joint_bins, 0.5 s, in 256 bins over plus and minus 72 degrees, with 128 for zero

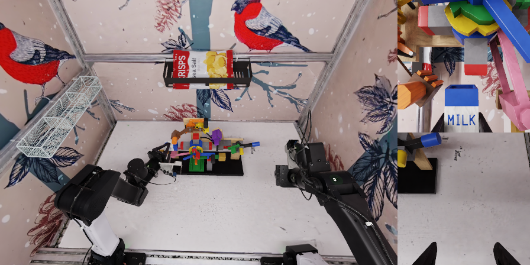R joints 8 54 59 -58 5 6, 249 -287 214, 60 0 -80, 0 -100 0, 59. L joints -15 100 26 77 13 90, 403 156 166, 88 -47 5, 4 -1 -100, 31. Camera -120 -6 802, 70 4 -72, 3 -100 -2

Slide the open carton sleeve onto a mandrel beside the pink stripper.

128 128 128 128 128 128 166 128 131 133 126 128 128 76
